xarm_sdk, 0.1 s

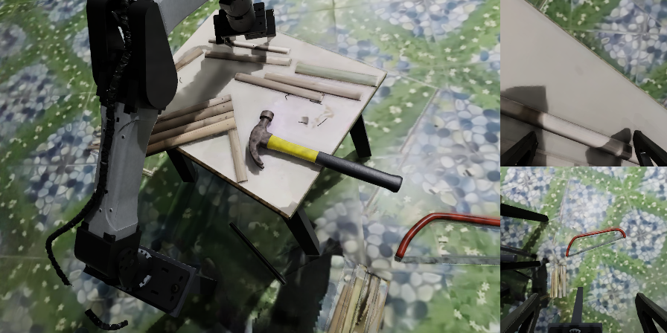R 278 -354 299, 46 0 -89, -1 -100 -1, 93. L 566 307 18, 30 13 -95, 39 -92 -1, 93. Camera 56 0 547, 33 30 -89, 36 -91 -17
right.set_servo_cartesian([277.6, -354.3, 299.3, -179.3, -27.5, -0.9])
right.set_gripper_position(850)
left.set_servo_cartesian([565.5, 307.3, 18.3, -179.7, -18.9, 23.0])
left.set_gripper_position(846)

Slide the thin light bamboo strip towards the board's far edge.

right.set_servo_cartesian([277.5, -354.2, 299.3, -179.3, -27.5, -0.9])
left.set_servo_cartesian([563.1, 307.3, 8.6, -179.7, -18.1, 22.5])
left.set_gripper_position(848)
